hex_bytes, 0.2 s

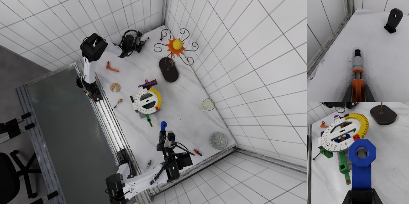R 53 768 -50, -20 51 84, 96 27 6, 25. L -91 961 668, 62 49 62, 71 -1 -70, 16. Camera 976, 0 98 17, 100 0 0

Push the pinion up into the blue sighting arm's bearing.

89C7BE8D68557ED9C6FFF87889671C7267A27F9FFF
